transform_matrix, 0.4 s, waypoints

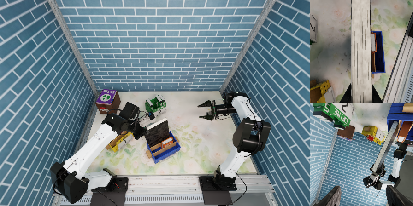R 341 -224 255, 12 93 -35, -94 0 -34, 64. L 221 96 233, 19 -57 -80, -89 -44 11, 20. Camera -130 60 895, 65 -1 -76, -1 -100 1
right matrix: 0.317 -0.941 0.121 0.341 -0.370 -0.005 0.929 -0.224 -0.873 -0.339 -0.350 0.255; gripper: 0.064
left matrix: 0.414 -0.890 0.189 0.221 -0.690 -0.443 -0.572 0.096 0.593 0.106 -0.798 0.233; gripper: 0.020

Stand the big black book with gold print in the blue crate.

right matrix: 0.315 -0.941 0.120 0.341 -0.371 -0.006 0.928 -0.224 -0.873 -0.337 -0.351 0.255
left matrix: 0.421 -0.890 0.175 0.234 -0.745 -0.449 -0.494 0.075 0.518 0.078 -0.852 0.215; gripper: 0.000
